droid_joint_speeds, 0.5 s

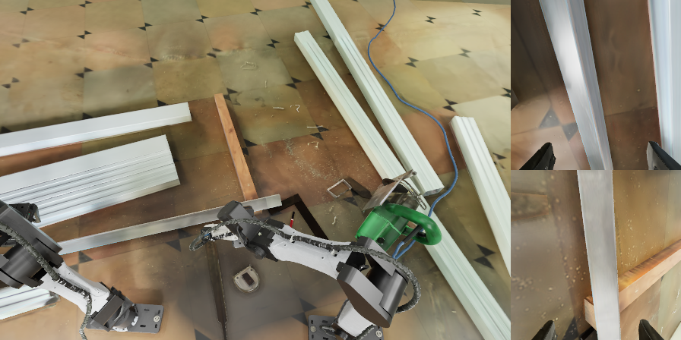R joints 58 94 57 -16 19 -54, 266 16 104, 58 31 -76, 75 16 64, 62. L joints 59 103 85 -70 3 -40, 184 583 119, 5 -1 -100, 99 15 5, 68. Camera -113 -47 949, 55 2 -83, 6 -100 2

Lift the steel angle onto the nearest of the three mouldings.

[-0.01, 0.15, 0.01, 0.18, -0.02, -0.09, 0.34, 0.03, 0.08, -0.07, 0.12, 0.00, -0.04, 0.28]
